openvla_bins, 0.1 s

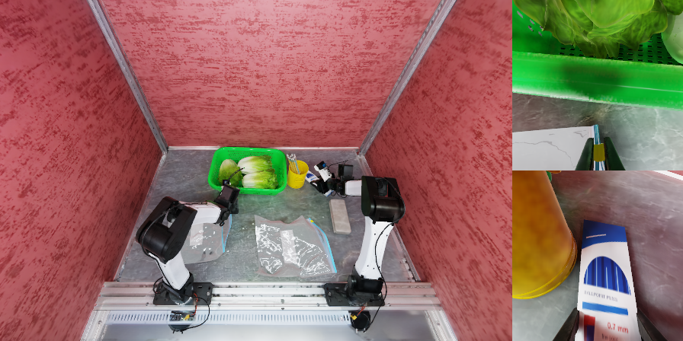R 307 54 1075, -51 -10 85, 78 -48 41, 44. L -130 156 971, -3 1 100, 100 -2 3, 10. Camera 882, 1 -63 -78

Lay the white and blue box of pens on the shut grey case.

129 128 126 127 127 127 0 127 130 126 128 128 128 0
